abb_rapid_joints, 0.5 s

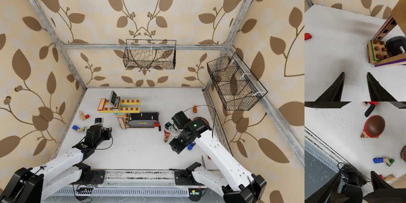R joints 30 59 60 -83 -5 -12, 135 -211 182, 7 15 -99, 67 -74 -6, 70. L joints -21 56 12 6 -12 -21, 275 237 81, 79 -8 -60, 2 -99 16, 53. Camera -112 -76 867, 63 1 -78, 1 -100 0
T_ROB_R: MoveAbsJ [30.3,59.4,60.2,-82.9,-4.8,-11.8], vmax, fine, tool0;
T_ROB_R: g_MoveTo 69.8;
T_ROB_L: MoveAbsJ [-21.3,56.3,12.5,6.2,-11.6,-20.7], vmax, fine, tool0;
T_ROB_L: g_MoveTo 52.7;

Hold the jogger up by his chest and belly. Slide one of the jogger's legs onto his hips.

T_ROB_R: MoveAbsJ [51.9,64.1,55.0,-81.0,25.3,40.1], vmax, fine, tool0;
T_ROB_R: g_MoveTo 57.9;
T_ROB_L: MoveAbsJ [4.6,70.5,30.4,-15.1,-18.5,-35.0], vmax, fine, tool0;
T_ROB_L: g_MoveTo 52.9;
